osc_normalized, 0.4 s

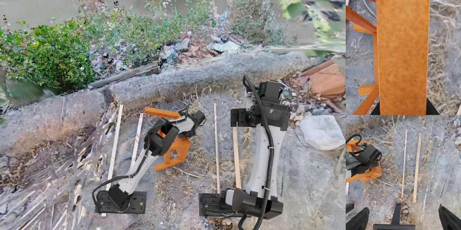R 274 -270 641, 46 1 -89, 1 -100 0, 92. L 415 -42 211, 26 19 -95, 23 -96 -13, 41. Camera -126 -22 1330, 51 4 -86, 3 -100 -2

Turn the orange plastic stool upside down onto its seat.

[0.000, 0.000, 0.000, 0.000, 0.000, 0.000, -1.00, 0.000, -0.002, 0.005, -0.007, 0.000, 0.008, 1.00]
